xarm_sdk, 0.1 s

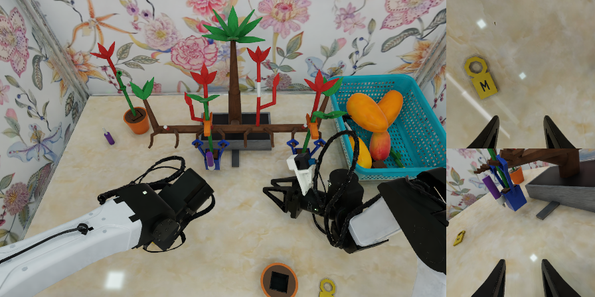R 355 -79 54, 47 85 -24, 75 -53 -40, 35. L 248 160 85, 38 15 -91, 77 -60 22, 49. Camera -2 -1 710, 59 7 -80, 4 -100 -5
right.set_servo_cartesian([354.8, -78.8, 53.9, -120.7, -62.1, -1.3])
right.set_gripper_position(318)
left.set_servo_cartesian([247.6, 160.0, 84.9, 166.2, -20.0, 56.7])
left.set_gripper_position(450)

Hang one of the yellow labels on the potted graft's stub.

right.set_servo_cartesian([354.7, -78.8, 53.8, -120.7, -62.1, -1.3])
right.set_gripper_position(321)
left.set_servo_cartesian([223.4, 177.0, 70.6, 176.8, -13.8, 68.8])
left.set_gripper_position(461)
